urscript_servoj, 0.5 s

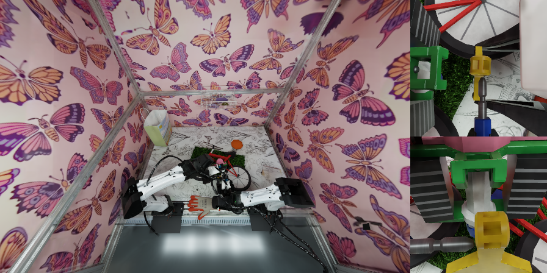R joints 91 85 35 -16 68 63, 156 -49 113, 93 14 -34, 16 -99 1, 56. L joints -57 75 58 -40 12 19, 152 7 165, 11 -57 -82, -98 -19 0, 10. Camera -116 49 883, 64 1 -77, 0 -100 -2
servoj([1.5817, 1.4889, 0.6194, -0.2833, 1.1938, 1.1072]) # right
rq_move(103) # right
servoj([-0.9915, 1.3169, 1.0085, -0.6966, 0.2153, 0.3367]) # left
rq_move(227) # left

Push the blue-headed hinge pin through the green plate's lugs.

servoj([1.5738, 1.4838, 0.6180, -0.2486, 1.1772, 1.0755]) # right
rq_move(215) # right
servoj([-0.9260, 1.2891, 1.0009, -0.7482, 0.2691, 0.4151]) # left
rq_move(255) # left
